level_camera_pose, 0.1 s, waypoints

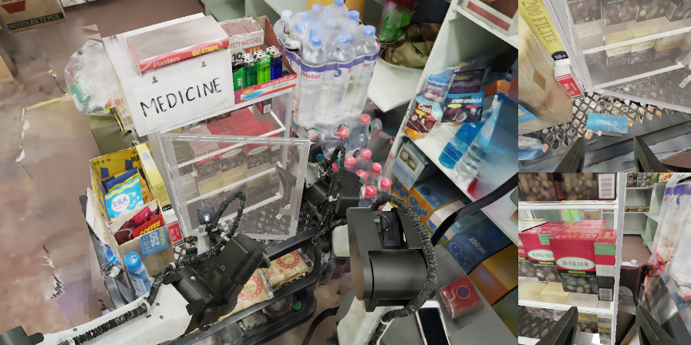R 78 691 593, -55 7 83, 83 1 55, 54. L -91 710 389, -19 58 79, 98 3 21, 44. Camera 855, 1 77 64, 100 -1 0
R519673398445507583583501555054 L477678347481558579598503521044

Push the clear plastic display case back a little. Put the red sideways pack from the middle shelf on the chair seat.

R519673398444507582583501556054 L476680345488566574599502515080
